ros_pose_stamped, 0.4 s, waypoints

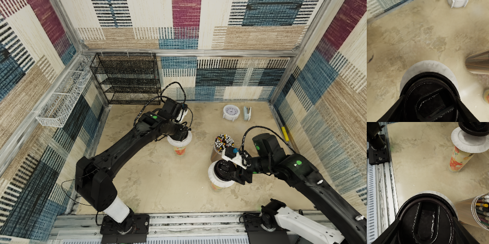R 154 -117 229, 21 71 -67, 96 -29 -1, 67. L 344 74 225, 47 -30 -83, -53 -85 0, 67. Camera -121 59 872, 62 -1 -78, -2 -100 0
right_pose: {position: {x: 0.1544, y: -0.1167, z: 0.2291}, orientation: {x: -0.737, y: -0.543, z: -0.320, w: 0.245}}
right_gripper: {position: 0.0665}
left_pose: {position: {x: 0.3441, y: 0.0741, z: 0.2250}, orientation: {x: 0.919, y: -0.266, z: 0.281, w: 0.082}}
left_gripper: {position: 0.0671}

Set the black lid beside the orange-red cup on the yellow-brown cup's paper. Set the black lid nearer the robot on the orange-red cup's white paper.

right_pose: {position: {x: 0.1586, y: -0.1176, z: 0.1961}, orientation: {x: -0.756, y: -0.524, z: -0.318, w: 0.229}}
right_gripper: {position: 0.0555}
left_pose: {position: {x: 0.3508, y: 0.0696, z: 0.1974}, orientation: {x: 0.917, y: -0.274, z: 0.276, w: 0.083}}
left_gripper: {position: 0.0570}
